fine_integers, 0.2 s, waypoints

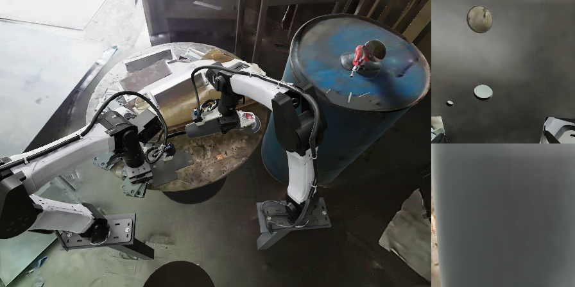R 324 -102 86, -1 15 -99, 98 20 2, 51. L 157 165 113, 0 4 -100, -95 -31 -1, 65. Camera -178 -44 848, 49 -3 -87, -8 -100 -1
32395,-10184,8597,-19131,-23536,-1733,5102,15715,16471,11271,-25171,18282,321,6486

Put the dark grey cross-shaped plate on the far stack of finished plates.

31498,-9323,7581,-18230,-24390,-854,1081,16573,20408,11747,-24654,19199,-151,2377
